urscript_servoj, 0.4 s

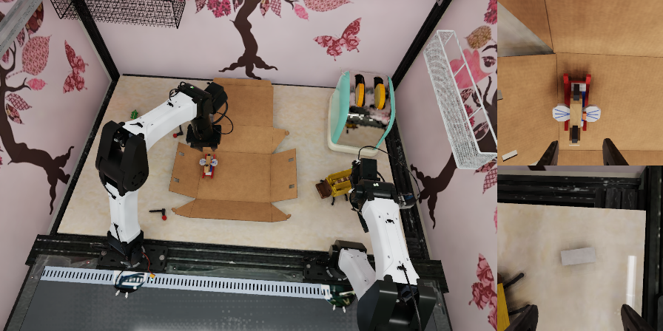R joints -4 50 37 -65 30 73, 141 -401 106, 13 -51 -85, -98 -19 -4, 67. L joints -28 114 98 -72 1 -30, 336 114 107, 2 -3 -100, 1 -100 3, 36. Camera -184 -35 915, 50 1 -87, 6 -100 2
servoj([-0.0766, 0.8785, 0.6417, -1.1365, 0.5257, 1.2711]) # right
rq_move(66) # right
servoj([-0.4910, 1.9889, 1.7094, -1.2569, 0.0162, -0.5208]) # left
rq_move(153) # left

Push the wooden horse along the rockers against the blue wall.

servoj([-0.2331, 0.9212, 0.5513, -0.9509, 0.4613, 1.0743]) # right
rq_move(65) # right
servoj([-0.5007, 2.0012, 1.6914, -1.2871, 0.0101, -0.5307]) # left
rq_move(151) # left
